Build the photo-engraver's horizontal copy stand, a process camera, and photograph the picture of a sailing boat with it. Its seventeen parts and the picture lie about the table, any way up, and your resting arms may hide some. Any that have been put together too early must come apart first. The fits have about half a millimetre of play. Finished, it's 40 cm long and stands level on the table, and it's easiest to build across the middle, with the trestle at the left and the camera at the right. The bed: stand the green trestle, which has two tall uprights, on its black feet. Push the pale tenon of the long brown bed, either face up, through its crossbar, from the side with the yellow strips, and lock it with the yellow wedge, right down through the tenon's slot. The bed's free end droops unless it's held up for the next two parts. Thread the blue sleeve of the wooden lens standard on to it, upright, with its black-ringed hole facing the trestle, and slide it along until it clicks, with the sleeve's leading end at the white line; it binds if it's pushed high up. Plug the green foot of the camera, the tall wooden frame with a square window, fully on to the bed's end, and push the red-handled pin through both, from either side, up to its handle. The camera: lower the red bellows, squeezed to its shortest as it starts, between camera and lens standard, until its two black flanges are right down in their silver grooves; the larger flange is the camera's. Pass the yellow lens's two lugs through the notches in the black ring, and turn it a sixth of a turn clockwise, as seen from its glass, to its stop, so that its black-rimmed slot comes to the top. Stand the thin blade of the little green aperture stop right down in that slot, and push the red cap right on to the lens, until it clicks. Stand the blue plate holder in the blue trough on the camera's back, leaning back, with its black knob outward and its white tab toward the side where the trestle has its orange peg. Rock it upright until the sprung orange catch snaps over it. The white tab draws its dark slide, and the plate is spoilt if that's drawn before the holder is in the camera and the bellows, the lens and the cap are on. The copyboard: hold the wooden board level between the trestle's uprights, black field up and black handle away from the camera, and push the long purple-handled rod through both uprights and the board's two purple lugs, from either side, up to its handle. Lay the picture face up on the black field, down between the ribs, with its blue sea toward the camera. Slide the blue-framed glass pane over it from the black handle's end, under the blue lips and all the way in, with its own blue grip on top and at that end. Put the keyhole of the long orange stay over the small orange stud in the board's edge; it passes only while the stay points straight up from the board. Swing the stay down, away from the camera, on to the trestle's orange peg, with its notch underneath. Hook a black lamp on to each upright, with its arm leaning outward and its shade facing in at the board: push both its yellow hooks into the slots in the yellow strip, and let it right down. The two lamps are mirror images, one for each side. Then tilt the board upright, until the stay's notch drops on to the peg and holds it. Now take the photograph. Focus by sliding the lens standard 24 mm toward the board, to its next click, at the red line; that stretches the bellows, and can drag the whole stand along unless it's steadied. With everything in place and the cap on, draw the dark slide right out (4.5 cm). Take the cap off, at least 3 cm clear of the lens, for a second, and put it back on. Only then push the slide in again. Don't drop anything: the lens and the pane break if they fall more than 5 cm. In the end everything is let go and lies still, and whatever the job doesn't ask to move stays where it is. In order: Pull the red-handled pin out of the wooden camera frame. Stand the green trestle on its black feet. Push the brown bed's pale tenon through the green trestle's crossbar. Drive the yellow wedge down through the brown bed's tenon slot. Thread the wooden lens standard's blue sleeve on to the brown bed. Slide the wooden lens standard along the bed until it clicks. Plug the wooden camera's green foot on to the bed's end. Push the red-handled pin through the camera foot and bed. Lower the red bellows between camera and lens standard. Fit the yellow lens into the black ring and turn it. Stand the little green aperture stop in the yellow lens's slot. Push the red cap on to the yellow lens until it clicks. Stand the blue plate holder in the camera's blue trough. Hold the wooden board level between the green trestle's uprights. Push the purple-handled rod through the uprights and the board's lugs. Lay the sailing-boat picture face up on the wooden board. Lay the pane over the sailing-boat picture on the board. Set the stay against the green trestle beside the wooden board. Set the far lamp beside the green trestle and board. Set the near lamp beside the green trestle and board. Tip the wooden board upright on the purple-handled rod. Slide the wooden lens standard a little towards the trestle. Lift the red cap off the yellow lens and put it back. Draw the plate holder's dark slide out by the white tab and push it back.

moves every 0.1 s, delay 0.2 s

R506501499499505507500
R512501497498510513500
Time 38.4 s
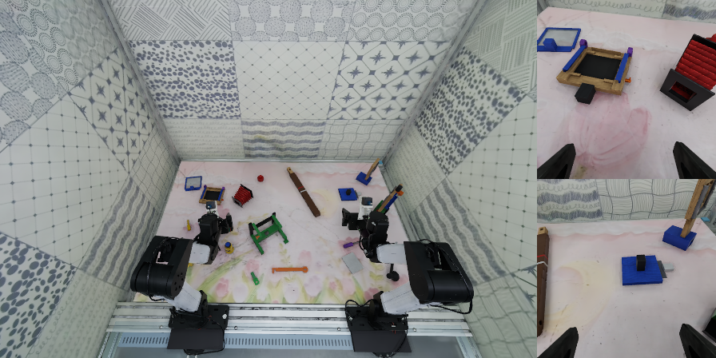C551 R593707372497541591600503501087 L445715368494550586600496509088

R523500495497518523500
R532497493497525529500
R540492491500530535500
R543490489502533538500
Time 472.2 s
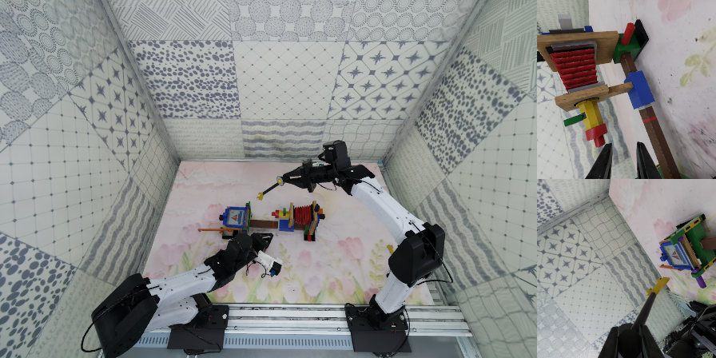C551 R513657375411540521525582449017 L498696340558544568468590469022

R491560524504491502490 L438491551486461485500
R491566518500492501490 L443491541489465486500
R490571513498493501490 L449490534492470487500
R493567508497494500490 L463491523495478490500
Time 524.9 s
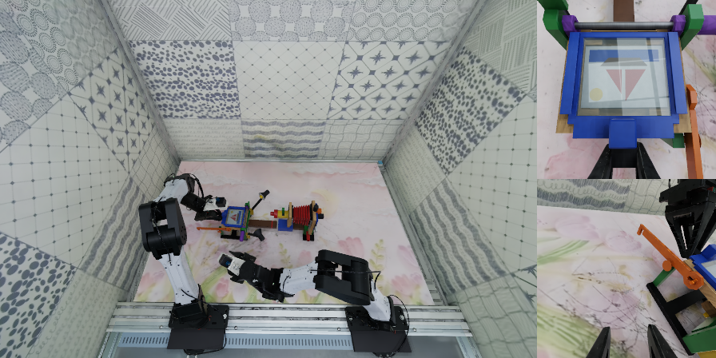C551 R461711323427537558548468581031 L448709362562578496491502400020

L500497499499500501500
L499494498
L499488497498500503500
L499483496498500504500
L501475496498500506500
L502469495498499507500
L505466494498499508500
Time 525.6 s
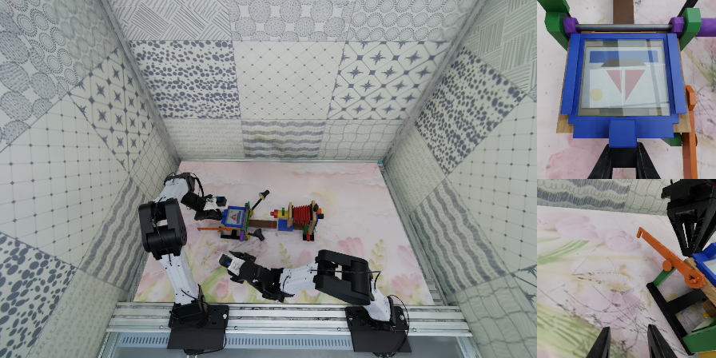C551 R461711323427537558548468581031 L448706362560580496490502400020

L508465494497498508500
L512465494497498508500
L515466494497498508500
L519468494498497508500
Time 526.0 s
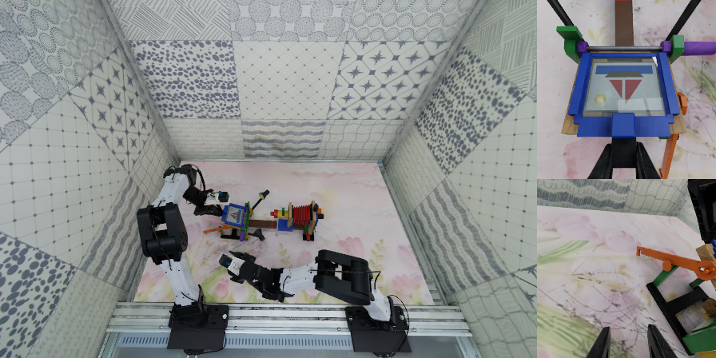C551 R461711323427537558548468581031 L450696362553585497490502400020

L522469495498497508500
L524473496498497508500
L526476497499498507500
L526482497499498507500
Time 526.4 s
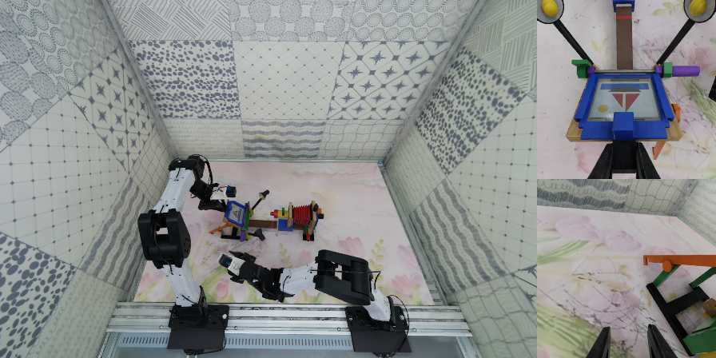C551 R461711323427537558548468581031 L457686361546589497491502400020

L525485498500498507500
L517490499499498505500
L515494499499498505500
L513496500500498504500
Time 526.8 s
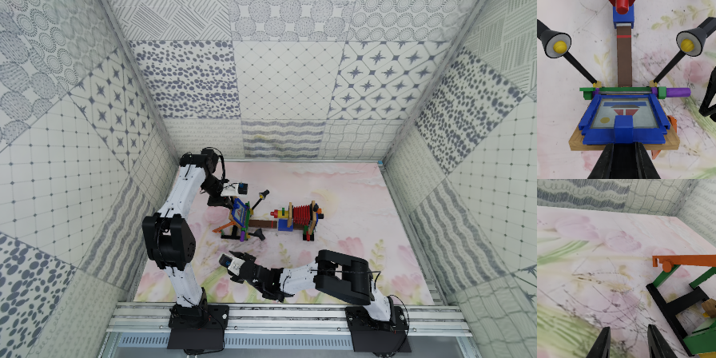C551 R461711323427536558548468581031 L466680360541591498490502401020

L511497501500499504500
L512497500500499503500
L511498501500499503500
L509499501
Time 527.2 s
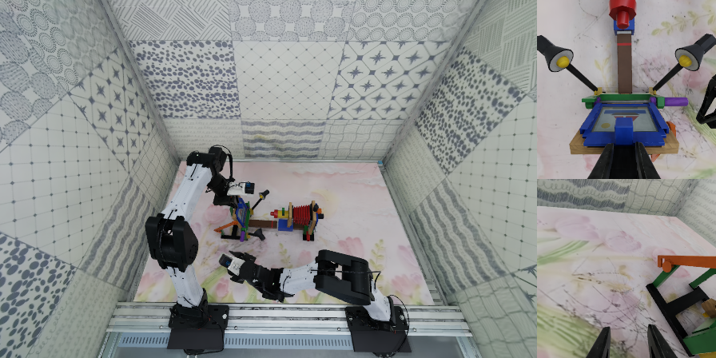C551 R461711323427536558548468581031 L470679360538592499491502400020

L509499501500500502500
L509500501
L511500501500500502500
L509500501
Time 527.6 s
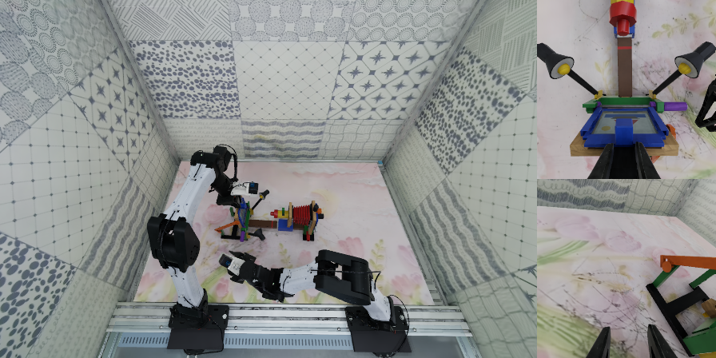C551 R461711323427536558548468581031 L472678359536593499491503400020

L508501502
L506501502500501502500
L505501502
L504501502
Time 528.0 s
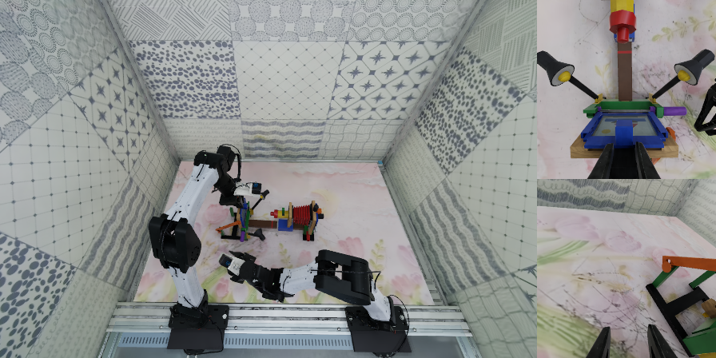C551 R461711323427536558548468581031 L474678359535593499491503400020

L503501502
L502501503
L502501503
L501501503
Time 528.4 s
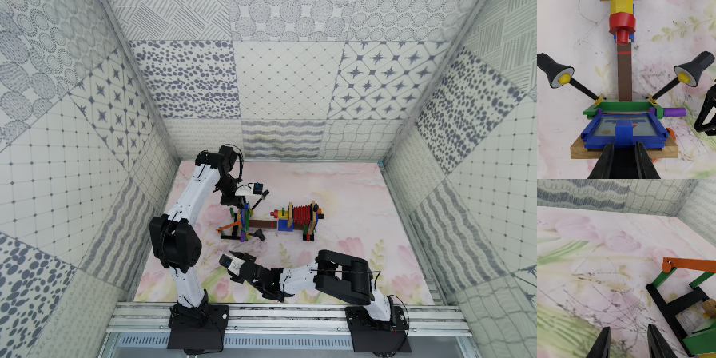C551 R461711323427536558548468581031 L475678359534594499491503400020

L501501502
L500501502
L500501502
L500501502
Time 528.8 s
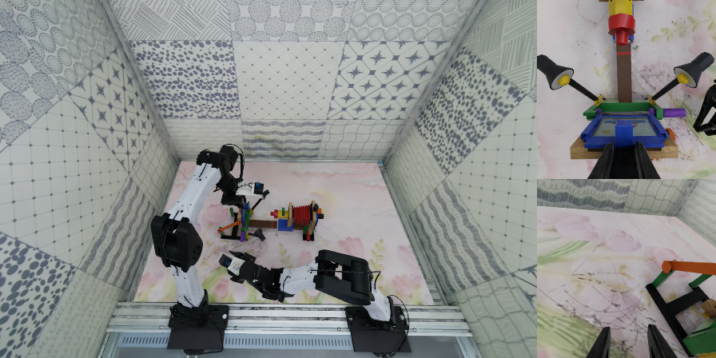C551 R461711323427536558548468581031 L475678359534594498490502401020

L500501502
L500501502
L500501502
L500501502
L500501502
L500501502
L500501502
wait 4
R510497504500506503500
R521493508500511506500
R542492512499519510500
R557489516499526514500
R571489518498531516500
R579490519498534517500
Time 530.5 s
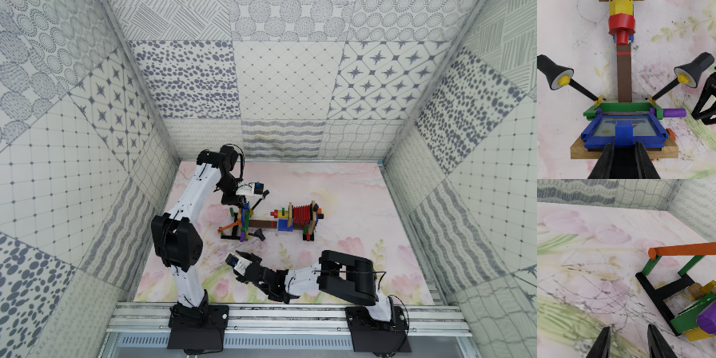C551 R472711324433535566558470576031 L475678359534594498490502401020

R584493519498537516469
R587496520498538515469
R584497527497543516488
R582499534497547516500
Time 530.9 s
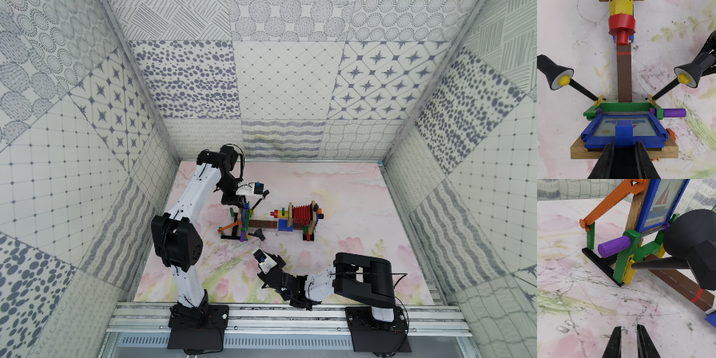C551 R497711328453531583581478554000 L475678359534594498490502401020

R570497545499548518500
R563499549501546516500
R542501551502534511500
R524504550503521507500
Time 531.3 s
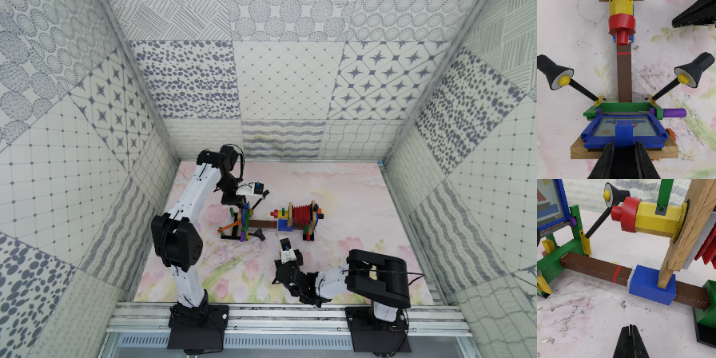C551 R519709340487528595599496514000 L475678359534594498490502401020

R515514538501512501500
R511519527500507497500
R502514514499502497500
R497509507
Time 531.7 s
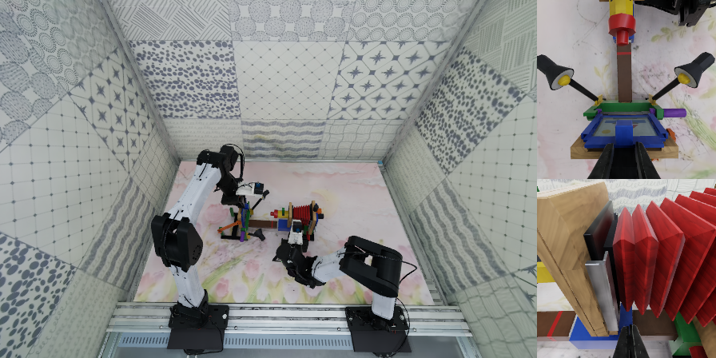C551 R527709354506526596600503493000 L475678359534594499490502401020

R496507503
R497507501
R497508501
R498507501
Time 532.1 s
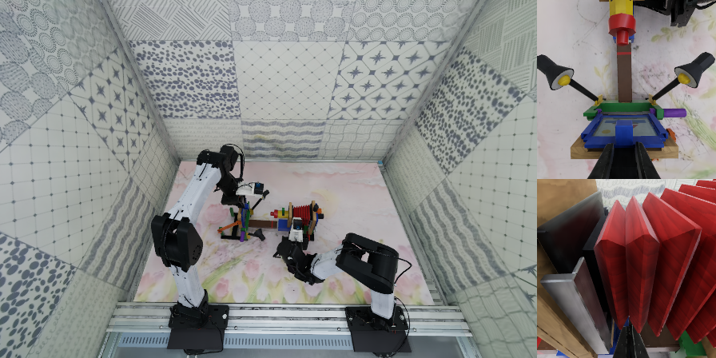C551 R527710355505526597600503494000 L475678359534594499490502401020

R499507501
R500505500
R500503500
R500502500
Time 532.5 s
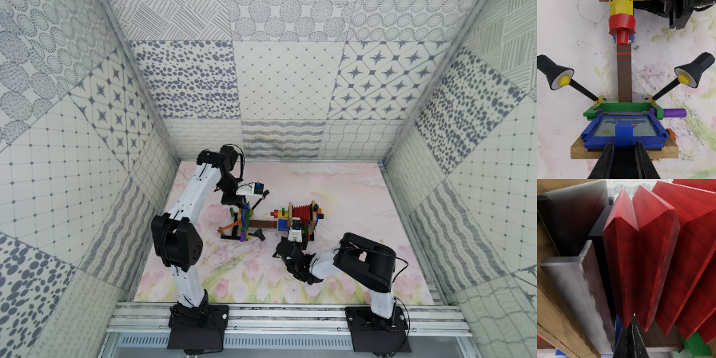C551 R526711355505526596600502494000 L475678359534594499490502401020

R501502500
R501502500
R501502500
R501502499
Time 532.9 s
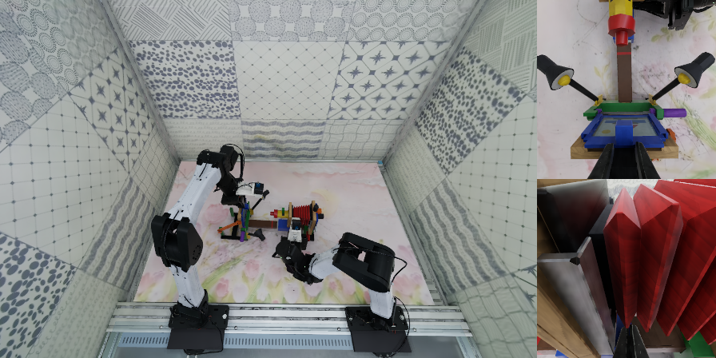C551 R526711355506526596600502494000 L475678359534594499490502401020

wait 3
R498502500
R495502500500501499500
R491501501
R488501500
R485500499
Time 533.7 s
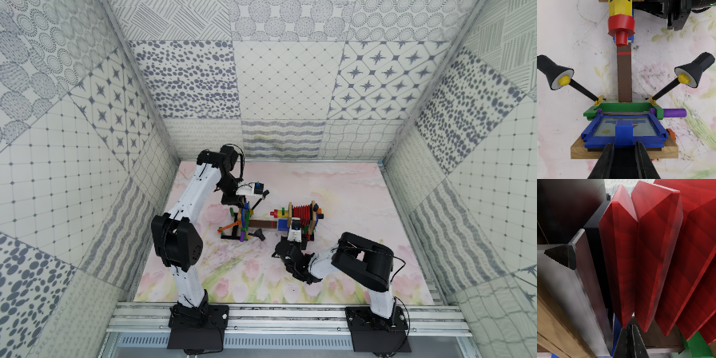C551 R527711356509525596600501491000 L475678359534594499490502401020

R481500498499497499500
R478500498498495499500
R476500497498494499500
R477501496498493499500
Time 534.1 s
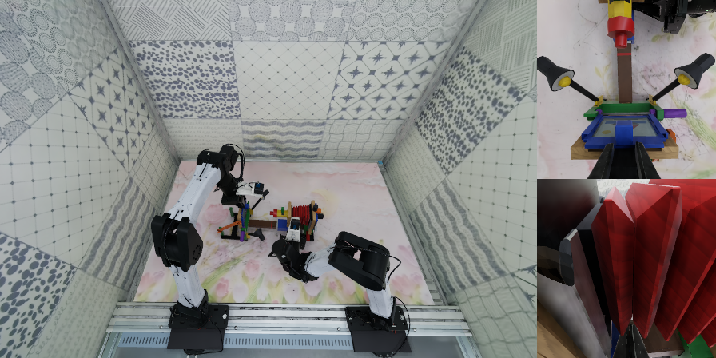C551 R526711357514523596599501486000 L475678360534594499490503401020

R475501496498493499500
R472500496497492499500
R471500496497491499500
R472500495497490498500 L502500498
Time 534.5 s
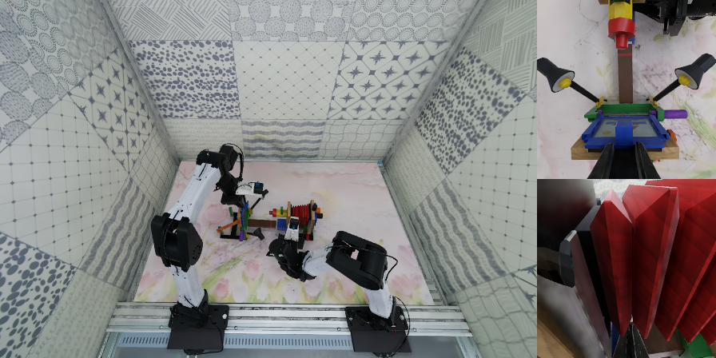C551 R526711357517522596598502483000 L475678360534594500490503401020

R473500494497489498500 L503500497
R473500494497489498500 L503500497
R473500494497489499500 L503500497
R473500494497489498500 L503500497
